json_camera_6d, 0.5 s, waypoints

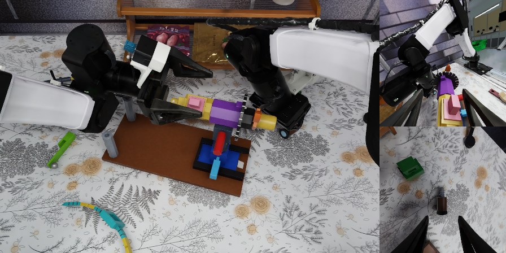R 213 -18 666, 48 41 78, 58 52 -63, 55. L 15 -56 509, 96 21 -18, -26 91 -33, 74. Camera 590, 1 -59 -81
{"right": {"position": [0.213, -0.018, 0.666], "rotation": [0.661, -0.750, -0.009, 0.578, 0.517, -0.631], "gripper": 0.055}, "left": {"position": [0.015, -0.056, 0.509], "rotation": [-0.090, -0.363, -0.927, -0.258, 0.908, -0.330], "gripper": 0.074}}

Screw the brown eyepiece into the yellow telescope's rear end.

{"right": {"position": [0.224, -0.004, 0.694], "rotation": [0.712, -0.703, -0.005, 0.600, 0.611, -0.517], "gripper": 0.055}, "left": {"position": [0.017, -0.045, 0.523], "rotation": [-0.113, -0.272, -0.956, -0.257, 0.937, -0.236], "gripper": 0.075}}
